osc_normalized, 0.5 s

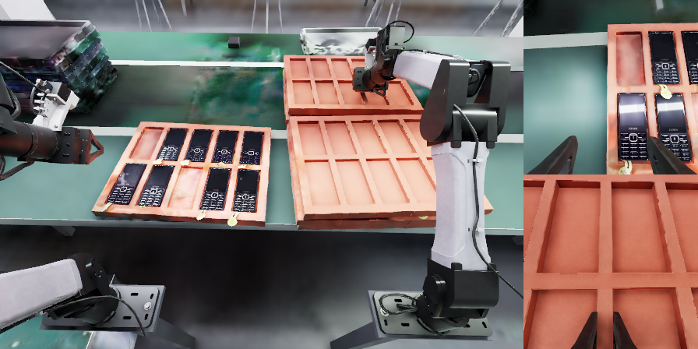R 658 -305 79, 73 1 -69, 1 -100 -1, 15. L 275 398 153, 63 -3 -78, -5 -100 -1, 65. Camera -98 8 544, 62 1 -78, 2 -100 0

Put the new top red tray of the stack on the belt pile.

[-0.003, 0.000, -0.005, -0.003, -0.002, 0.002, 1.00, 0.000, 0.000, 0.000, 0.000, 0.000, 0.000, -0.42]
